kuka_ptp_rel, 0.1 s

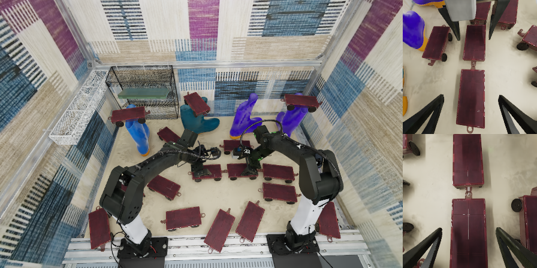R joints 12 106 74 -52 -34 -76, 327 -140 79, -5 56 -82, 100 0 -5, 92. L joints -31 98 70 -32 28 49, 316 28 126, 13 -63 -76, -99 -9 -9, 92. Camera -114 57 879, 63 0 -78, -2 -100 -2

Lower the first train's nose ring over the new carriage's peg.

R: PTP_REL {A1 -0.02, A2 0.16, A3 0.04, A4 -0.04, A5 0.00, A6 -0.03}
R: GRIP(92.6)
L: PTP_REL {A1 -0.51, A2 -3.49, A3 -5.13, A4 3.28, A5 -4.66, A6 -8.37}
L: GRIP(92.6)
